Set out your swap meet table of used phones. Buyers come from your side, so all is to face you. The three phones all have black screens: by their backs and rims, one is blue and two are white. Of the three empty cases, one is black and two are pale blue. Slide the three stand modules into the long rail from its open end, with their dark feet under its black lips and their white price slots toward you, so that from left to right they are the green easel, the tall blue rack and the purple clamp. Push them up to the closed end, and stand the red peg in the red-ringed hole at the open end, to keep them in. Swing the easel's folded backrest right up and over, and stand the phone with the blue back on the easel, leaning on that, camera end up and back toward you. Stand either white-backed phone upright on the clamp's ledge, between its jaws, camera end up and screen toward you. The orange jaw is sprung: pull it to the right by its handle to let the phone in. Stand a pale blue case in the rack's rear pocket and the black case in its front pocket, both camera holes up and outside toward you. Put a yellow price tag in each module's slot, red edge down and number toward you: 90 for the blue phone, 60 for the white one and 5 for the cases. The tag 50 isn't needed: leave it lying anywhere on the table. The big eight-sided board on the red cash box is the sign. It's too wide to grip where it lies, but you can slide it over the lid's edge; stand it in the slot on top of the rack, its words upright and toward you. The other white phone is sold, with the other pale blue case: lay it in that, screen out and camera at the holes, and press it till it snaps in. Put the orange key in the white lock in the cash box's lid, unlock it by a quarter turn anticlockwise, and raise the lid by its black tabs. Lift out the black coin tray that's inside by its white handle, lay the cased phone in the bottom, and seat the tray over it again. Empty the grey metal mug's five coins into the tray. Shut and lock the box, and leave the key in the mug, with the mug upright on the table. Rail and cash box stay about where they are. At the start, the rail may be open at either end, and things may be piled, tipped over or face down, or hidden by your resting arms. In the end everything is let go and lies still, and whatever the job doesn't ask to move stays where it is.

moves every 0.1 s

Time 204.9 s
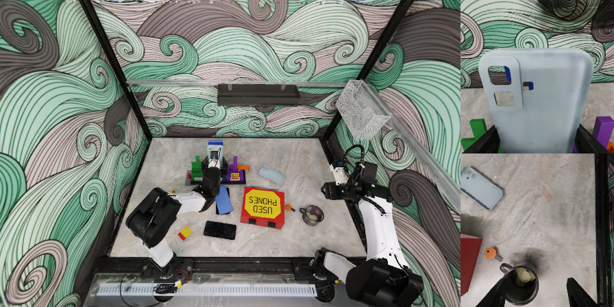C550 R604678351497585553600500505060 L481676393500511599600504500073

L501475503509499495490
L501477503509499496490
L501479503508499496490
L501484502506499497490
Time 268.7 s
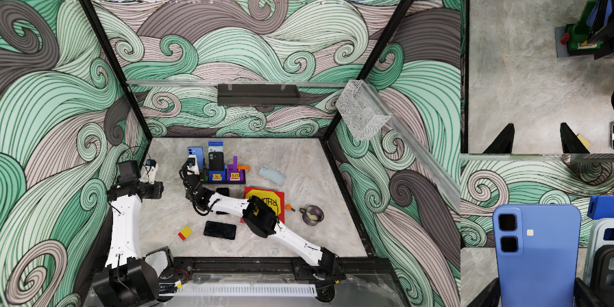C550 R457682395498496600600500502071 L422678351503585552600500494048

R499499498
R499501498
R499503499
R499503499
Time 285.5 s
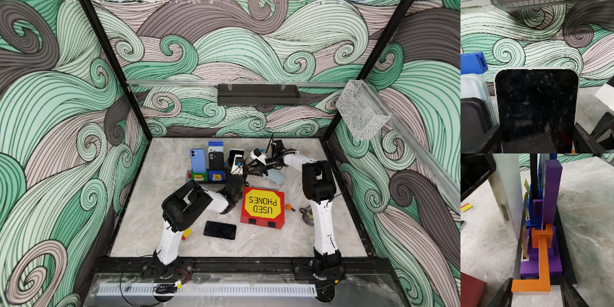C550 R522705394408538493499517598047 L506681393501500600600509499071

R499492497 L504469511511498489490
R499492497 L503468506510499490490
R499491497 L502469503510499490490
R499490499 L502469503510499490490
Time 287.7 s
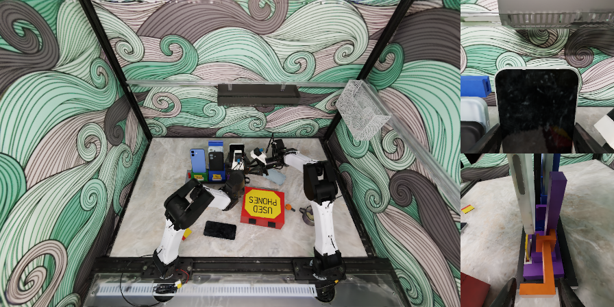C550 R521703393408538493500517599040 L507673396498490599600500502071

R500501501500500500488
R500501501500500500488
R500500501500500500488
R500500501500500500488
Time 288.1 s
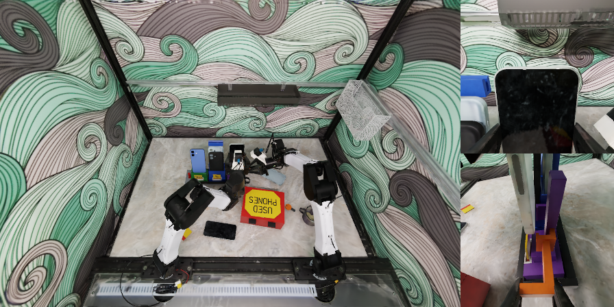C550 R521703393408539493500517599029 L507673396498490600600500502071

R500500501500500500494
R500500501500500500494
R500500501500500501494
R500501500500500501504
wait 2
R507501499500499500500
R512501497499499500500
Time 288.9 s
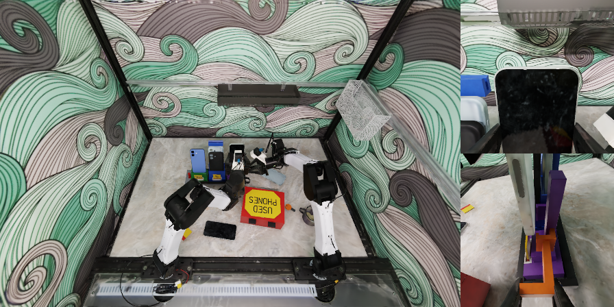C550 R521703393408539493500517599029 L507673396498490600600500502071

R512501496
R514502495
R516501496
R518501497
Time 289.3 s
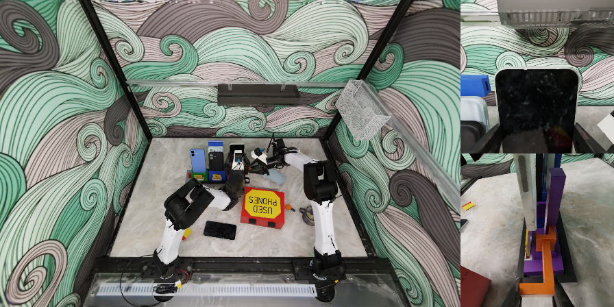C550 R523703393409540492499516599029 L507673396498490600600500502071

R516501497
R516501498
R516501499498501501500
R516500500
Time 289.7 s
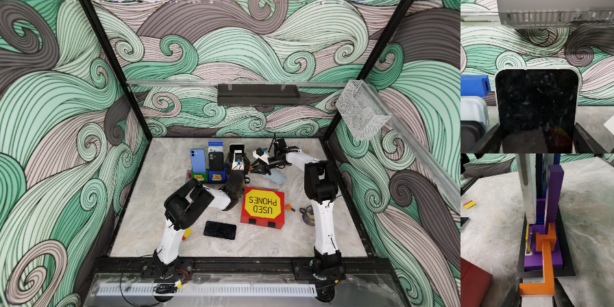C550 R525703393409540492498516599029 L507673396498490600600500502071

R514500499
R513500499
R512500499
R511500499
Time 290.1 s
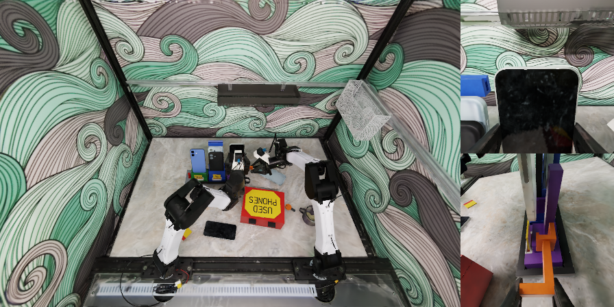C550 R526703393409540492498516599029 L507673396498490600600500502071

R511500499
R510500499
R509500499
R507500499
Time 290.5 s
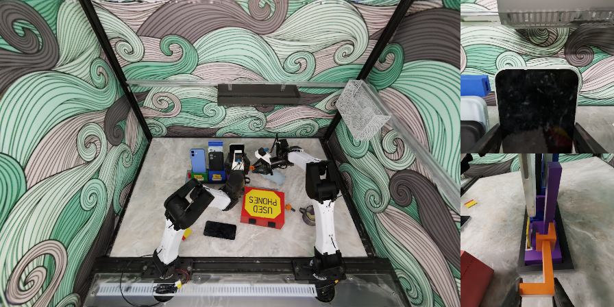C550 R528703393408540492499516599029 L507673396498491600600500502071

R504500499
R502500499
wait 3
L500502502
L500504505499500499490
L501506506498500499490
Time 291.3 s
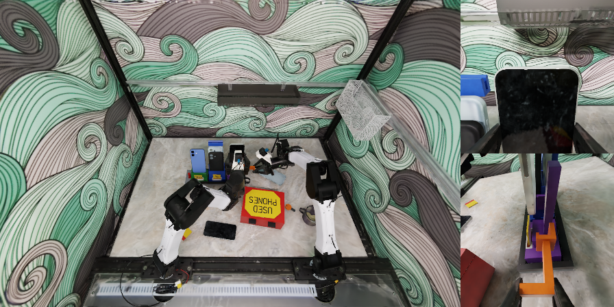C550 R528703393408539492499517599029 L507673396499491600600501501071

L500506506
L500507508
L500507509498500498490
L501509510497500498490
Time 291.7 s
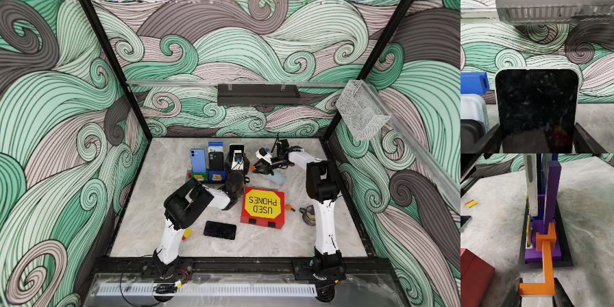C550 R528703393408539492499517599029 L506674397499493600600501501071

L502511509497500498490
L503512508
L503512507
L504513505
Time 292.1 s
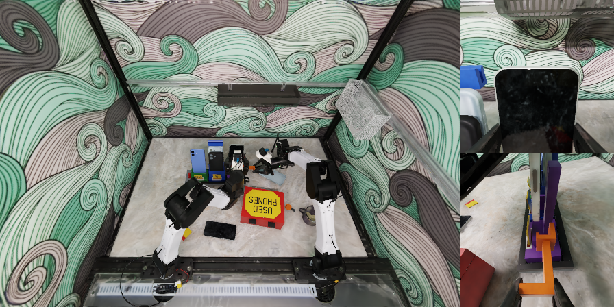C550 R528703393408539492499517599029 L506677397499495600600502501071

L504513504
L504512503
L503508503501499497490
L502509503501499497490
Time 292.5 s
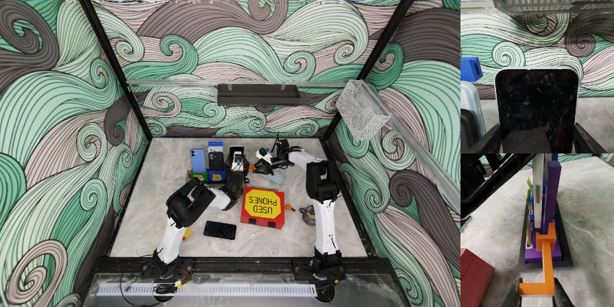C550 R528703393408539492499517599029 L507679398500495600600502500071

L501512503501499497490
L501515502501499497490
L501513502
L500513501
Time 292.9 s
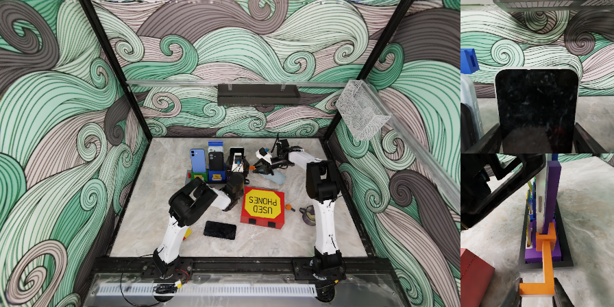C550 R528703393408539492499517599029 L507681398500495600600501500071

L499512501500498498490
L499513500500498497490
L498516500500498498490
L498517500500498498490
